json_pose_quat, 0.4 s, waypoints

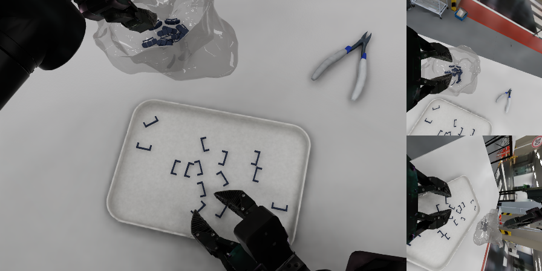R 362 49 41, 64 58 -51, 67 -75 -1, 36. L 660 147 146, 39 -30 -87, -90 -32 -30, 36. Camera 152 -6 852, 37 8 -92, 3 -100 -7
{"right": {"position": [0.362, 0.049, 0.041], "rotation": [0.179, -0.813, -0.308, -0.461], "gripper": 0.036}, "left": {"position": [0.660, 0.147, 0.146], "rotation": [0.000, 0.771, -0.584, 0.254], "gripper": 0.036}}

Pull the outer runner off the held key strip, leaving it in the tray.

{"right": {"position": [0.362, -0.051, 0.087], "rotation": [0.137, -0.845, -0.244, -0.455], "gripper": 0.037}, "left": {"position": [0.611, 0.177, 0.186], "rotation": [0.018, 0.799, -0.521, 0.298], "gripper": 0.037}}
